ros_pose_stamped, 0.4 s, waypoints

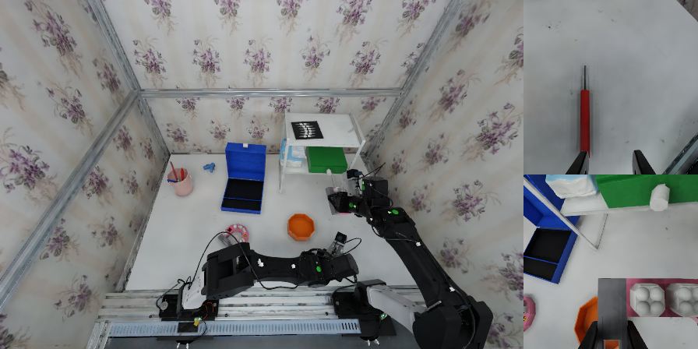R 312 -218 218, 68 37 -63, 17 -92 -35, 21. L 133 -219 88, 48 -54 -69, -60 -78 19, 34. Camera -119 65 882, 63 -2 -77, -1 -100 1
right_pose: {position: {x: 0.3124, y: -0.2178, z: 0.2176}, orientation: {x: -0.904, y: -0.013, z: -0.378, w: 0.199}}
right_gripper: {position: 0.0210}
left_pose: {position: {x: 0.1327, y: -0.2192, z: 0.0880}, orientation: {x: 0.882, y: -0.259, z: 0.333, w: 0.208}}
left_gripper: {position: 0.0336}

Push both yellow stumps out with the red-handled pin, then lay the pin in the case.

right_pose: {position: {x: 0.2946, y: -0.2611, z: 0.2090}, orientation: {x: -0.917, y: -0.145, z: -0.367, w: 0.059}}
right_gripper: {position: 0.0000}
left_pose: {position: {x: 0.1366, y: -0.2014, z: 0.0531}, orientation: {x: 0.891, y: -0.276, z: 0.345, w: 0.100}}
left_gripper: {position: 0.0332}
